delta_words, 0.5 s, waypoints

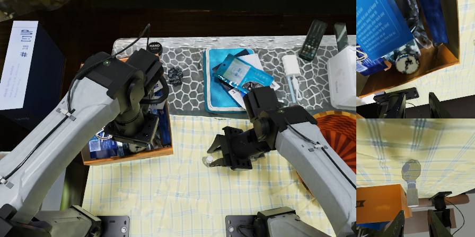R 89 624 123, -61 78 -13, 12 -7 -99, 33. L -96 562 154, 3 99 -14, 97 -6 -23, 32. Camera 719, 0 94 35, 100 0 0

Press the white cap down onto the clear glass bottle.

R right 2 up 17 away 8 ccw 7 tipright 23 close 6 L right 0 close 1
